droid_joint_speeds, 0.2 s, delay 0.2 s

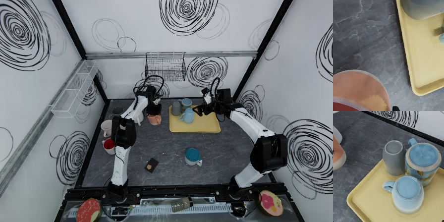R joints 8 94 79 -26 -29 -12, 441 -154 236, 58 57 -58, 61 -78 -16, 95. L joints -18 129 120 -62 16 -8, 477 106 128, 21 -37 -91, -24 -92 31, 11. Camera -131 69 875, 65 -2 -76, -3 -100 0

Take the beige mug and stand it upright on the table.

[-0.01, 0.45, 0.77, -0.64, 0.23, -0.53, 0.00, -0.05, 0.35, 0.21, 0.21, -0.14, 0.13, 1.00]
